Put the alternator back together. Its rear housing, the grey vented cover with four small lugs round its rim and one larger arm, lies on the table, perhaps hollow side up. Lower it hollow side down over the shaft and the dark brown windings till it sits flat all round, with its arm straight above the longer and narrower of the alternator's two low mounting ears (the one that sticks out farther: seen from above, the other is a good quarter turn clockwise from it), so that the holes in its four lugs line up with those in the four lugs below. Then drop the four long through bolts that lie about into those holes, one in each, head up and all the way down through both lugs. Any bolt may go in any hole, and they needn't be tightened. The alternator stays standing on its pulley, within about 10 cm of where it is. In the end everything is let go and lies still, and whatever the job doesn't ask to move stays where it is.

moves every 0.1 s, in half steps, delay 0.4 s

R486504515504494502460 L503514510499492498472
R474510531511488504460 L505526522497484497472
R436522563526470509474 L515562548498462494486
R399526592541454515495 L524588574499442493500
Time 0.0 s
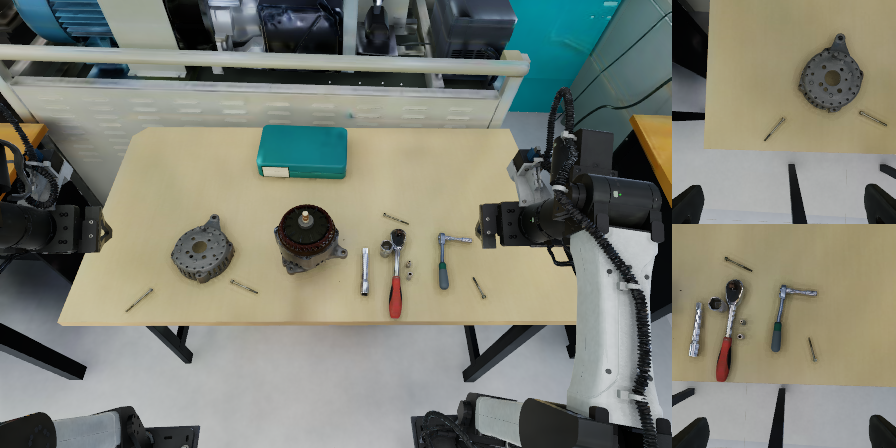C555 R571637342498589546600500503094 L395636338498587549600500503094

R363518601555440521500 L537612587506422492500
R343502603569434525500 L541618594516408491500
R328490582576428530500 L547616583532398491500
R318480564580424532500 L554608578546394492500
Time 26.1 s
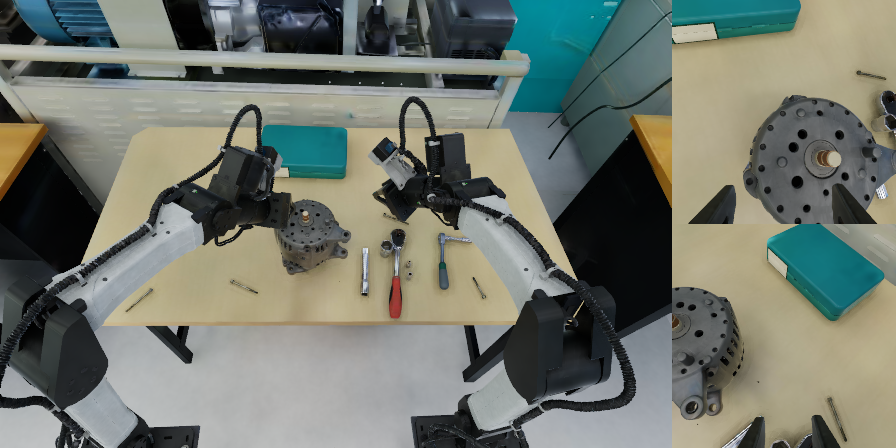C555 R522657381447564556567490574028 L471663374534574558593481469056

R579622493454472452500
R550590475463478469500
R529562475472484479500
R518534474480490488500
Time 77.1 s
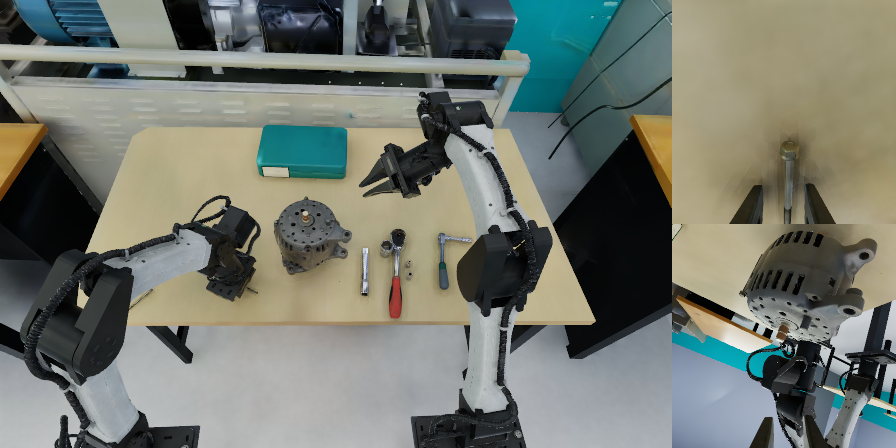C555 R513651375423563497533537413018 L446710350507599513541486590024

L503512503
L500512503
L501512502
L501512502
L501512502
L501512502
L501512502
L501508502500500500476
L500504500503500500476
L499502498500500500492
L496502493
L495502488
L495502488
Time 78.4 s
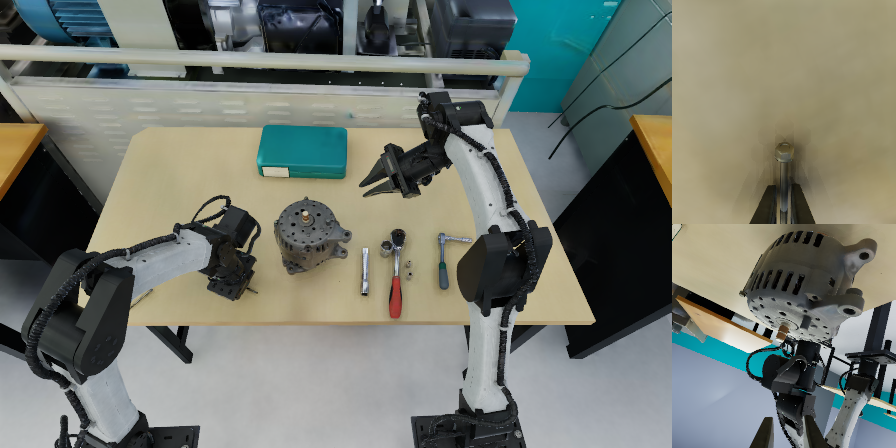C555 R513651375423563497533537413018 L447710351507599514541484590006

L494488487500500500499
L493474485504500499499
L492448481510500497499
L489424475516500494499
L492416481518500493499
L493422485518500493499
L495446485512510495499
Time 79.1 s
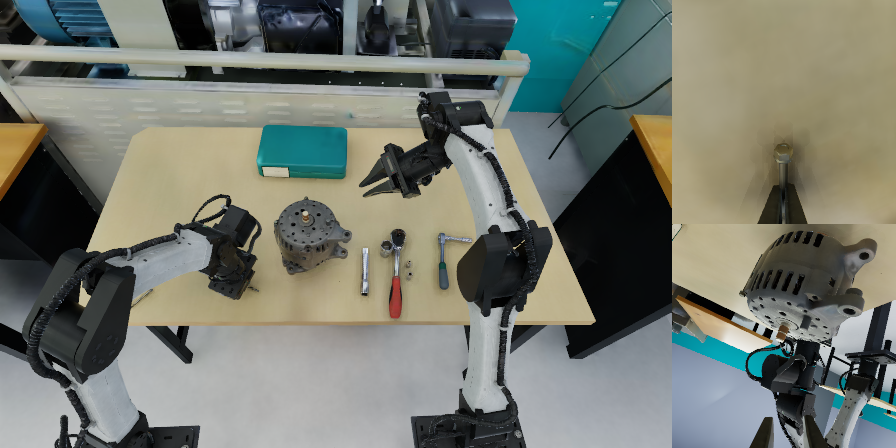C555 R513651375423563497533537413018 L447710351508599515540483590003

L496462483507520496499
L505452490515546493499
L515436495524570488499
L521420500534588484499
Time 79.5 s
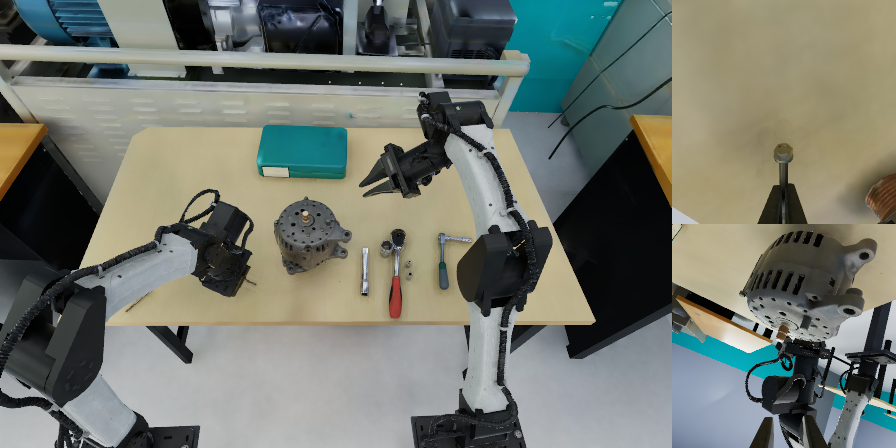C555 R513651375423563497533537413018 L447701351512596524539473588003

L528414505541600480499
R489502496507492499514 L536414506548606480499
R476502494516484500514 L541414505553610479499
R450504488534464497508 L545410503557610477499
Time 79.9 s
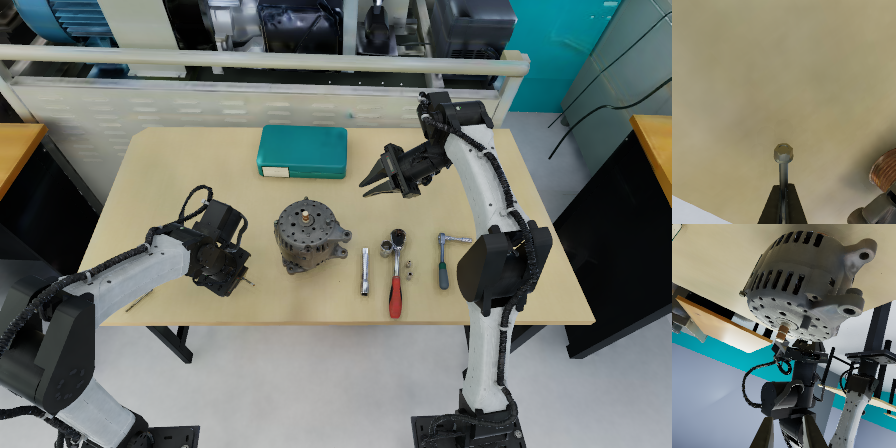C555 R513651375423563497533537413018 L448697351518595526554469578003

R428508483553448494500 L545404503563610475499
R405510479569434494500 L548396507567608471499
R401512480579428493500 L549386511573608469499
R406512483583426495500 L552382511579606466499
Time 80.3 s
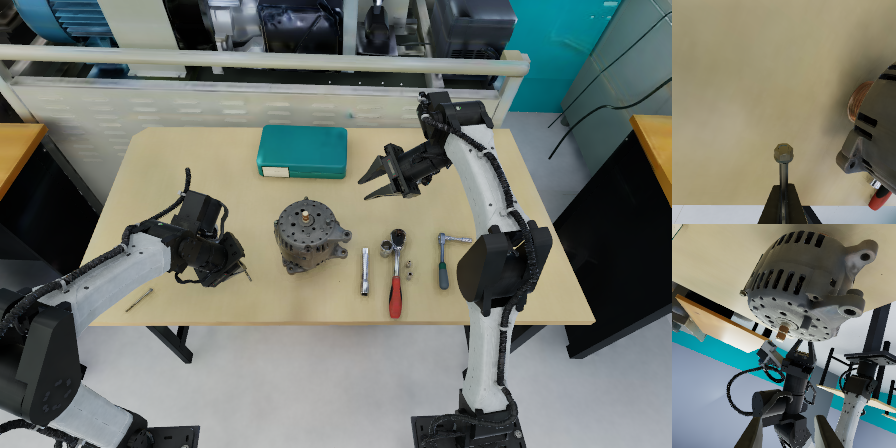C555 R512651375423563497535539415031 L450690353538589527579454541003

R410512485585426495500 L551390504578604465499
R411512482587424497500 L544412494569594467499
R408512479588424498500 L539426487561584469499
R407510477586426502500 L531438481546564474499
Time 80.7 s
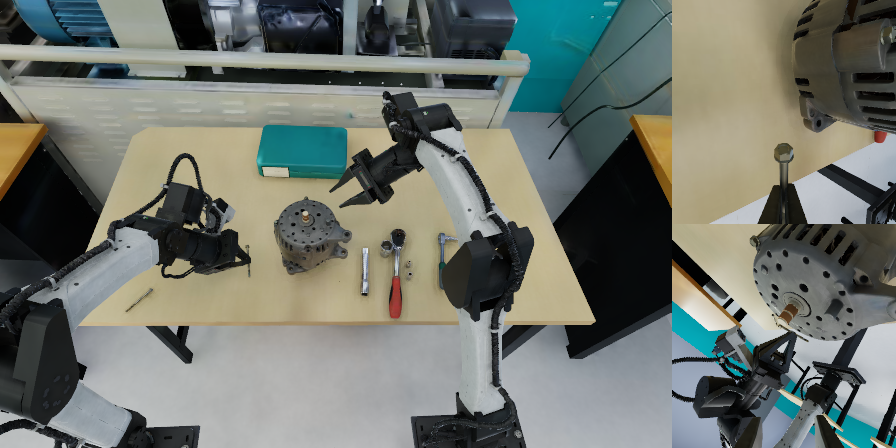C555 R497651369425565490558559443031 L454682354559577524581442490003

R407508477586426502500 L526442481536550477499
R413526488569444504500 L518450482524532482499
R417544495554460501500 L511458485515522484499
R437550506535478501500 L508464485510514487499
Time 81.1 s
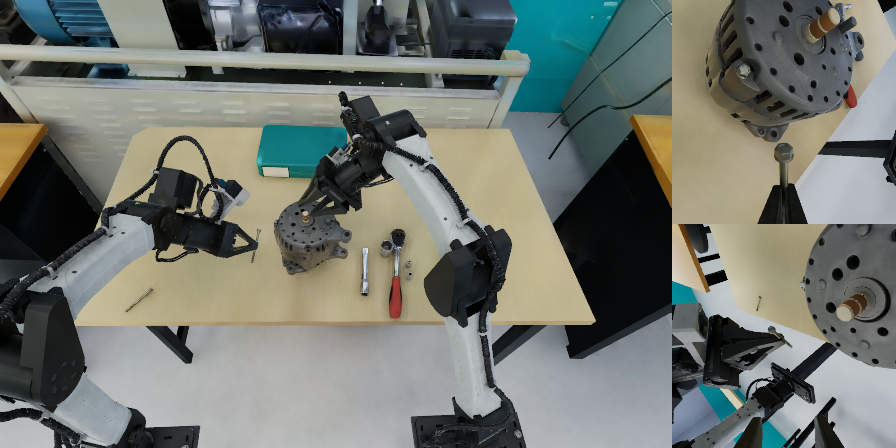C555 R483652363428568487569572492031 L459674357575563517560444443003

R455548512524490498500 L505466488508512488499
R472530519518496500500 L507466489505510488499
R484520519516498500500 L507468489504508489499
R488516513511498498500 L505470490502506490499
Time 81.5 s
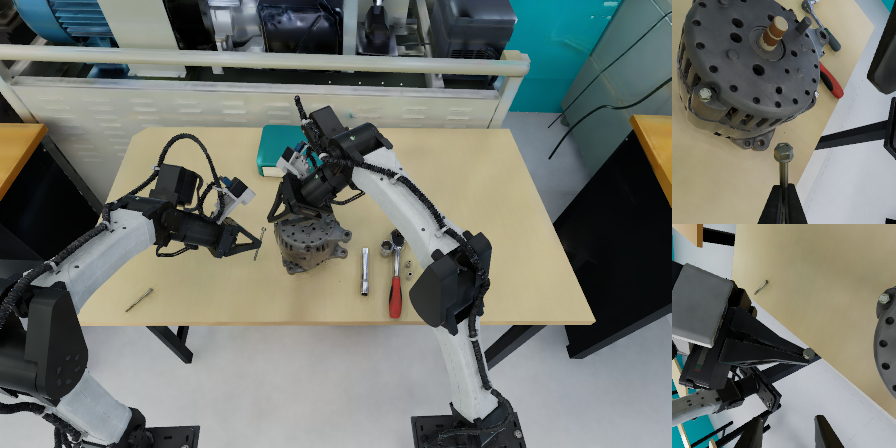C555 R470654358429569486564571528031 L461671356580559513550448430003

R492518509510498497500 L503476492502504493499
R492516509510498497500 L502482493
R491516508509498498500 L502488496
R491514505507498496500 L500490497
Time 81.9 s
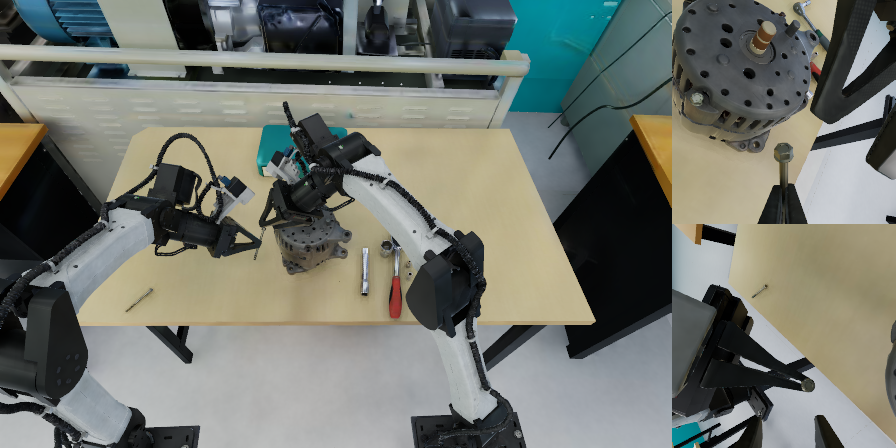C555 R466658358429570488563570535031 L461670355581557512546448428003

R494512502 L500490500
R498508501 L500490500
L500490500
L500492500
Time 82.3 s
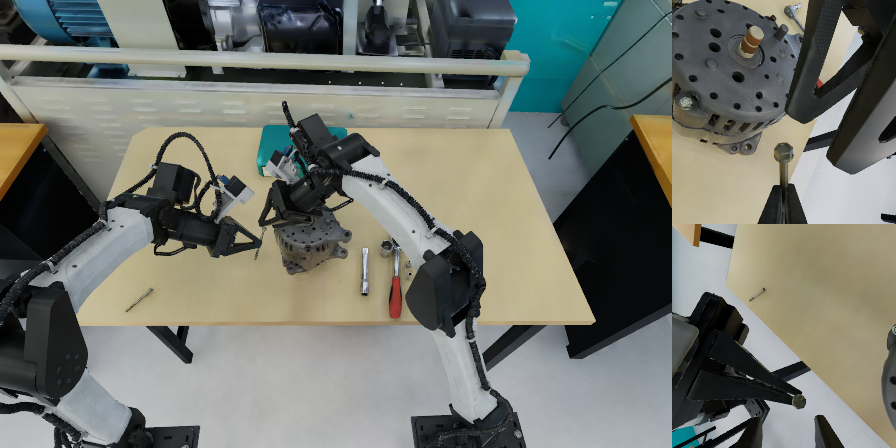C555 R465658359430570489563569537031 L462668355583554510543446428003

R502496499 L500494500
R502496499
R502496499
R502496499
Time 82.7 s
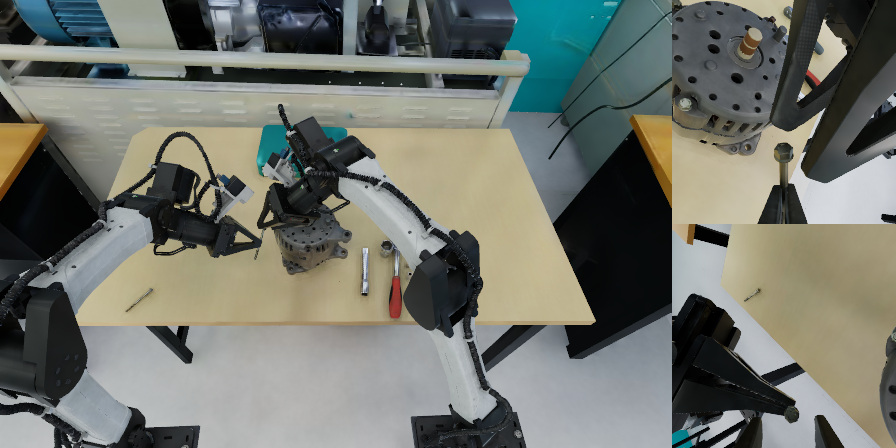C555 R464661360431572490564567539031 L462668354584554510543447427003

R502496499
R502496499
R502496499
R502496499
R502496499
hold
R502496499
R496500498
R490504498498498501500
R489504496
R490504498
R490504498
R490504498
R490504498
R490504498
R490504498498498501469
R492502499498498501469
R496498501500500503487
R497496500501500502493
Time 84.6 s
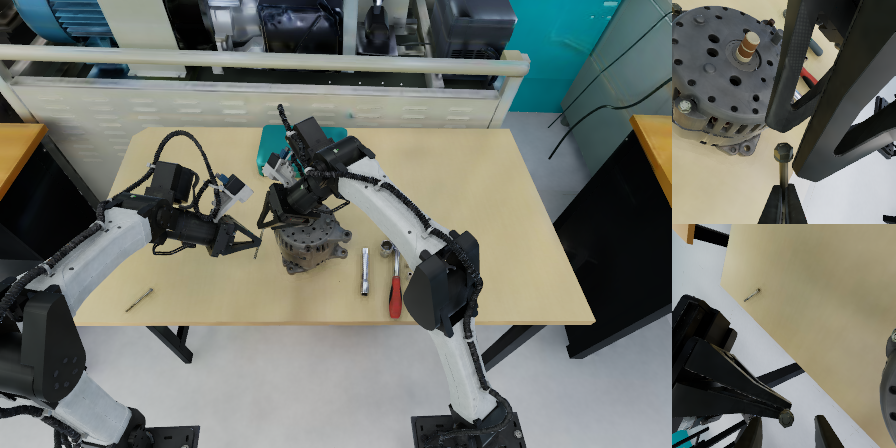C555 R464661359431572490564567539031 L462667354584554510543447427003

R500498500500500500493
R500498500500500500493
hold
hold
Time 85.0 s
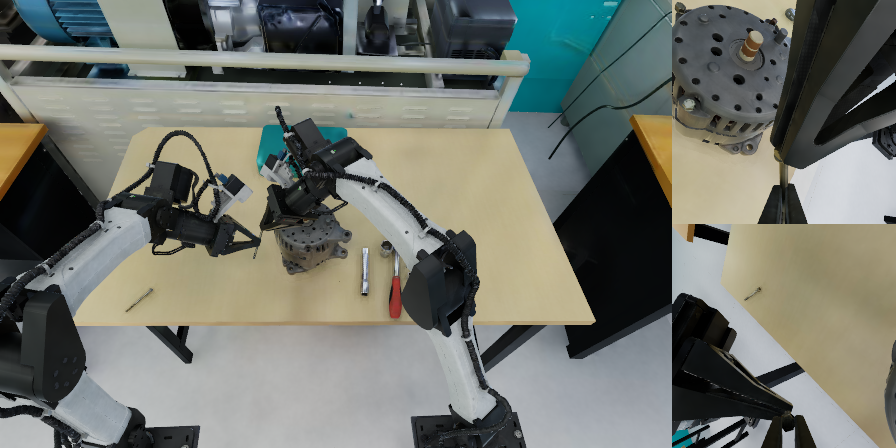C555 R463661359431571489563567539008 L461667355583555511544447427003

hold
hold
hold
L500500500502500499517
L500500500502502499517
L500500500502502499512
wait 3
L487490498
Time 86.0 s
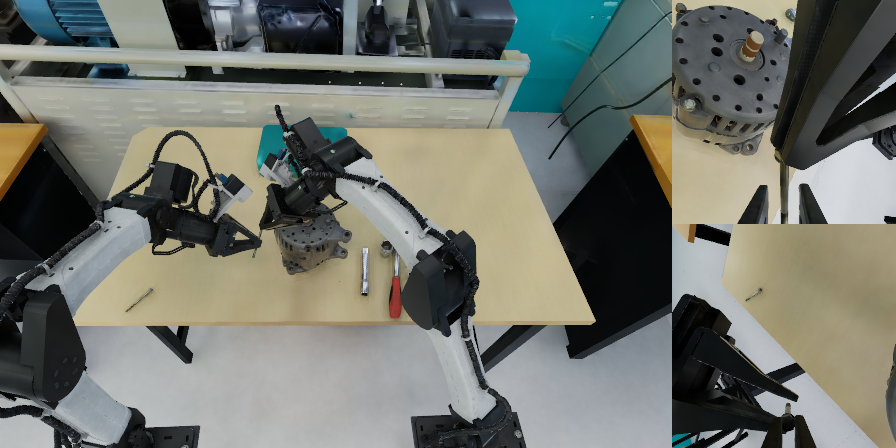C555 R463661359431571489563567540008 L461667355583554511544447427018

L472482495
L465476493
L461476488
R520496499506504498493 L456494485499498508509
R537488497513506497493 L450510485502494514509
R581456499537516494493 L409538486512484532505
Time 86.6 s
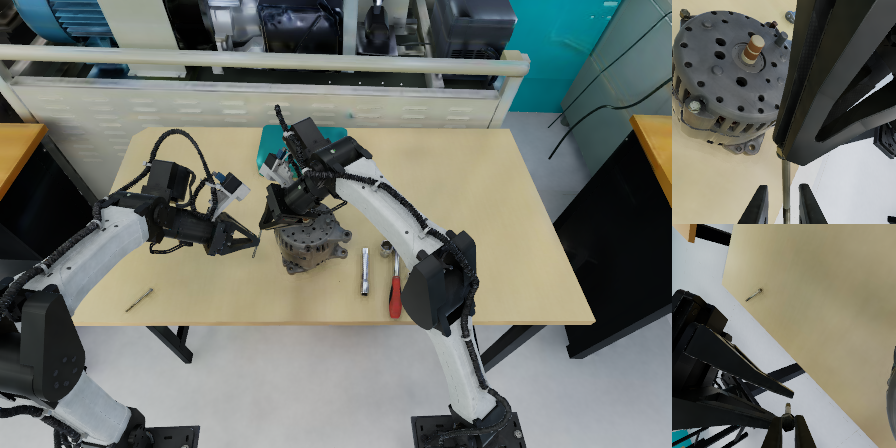C555 R463661359431571490563567540008 L459666356583554512544449426018

R617402508567522498493 L369562488520476551500
R638356535599528499493 L334588479520472567500
R646336569618532499493 L322596476520470575500
R638386603618530481493 L317598465516474581500
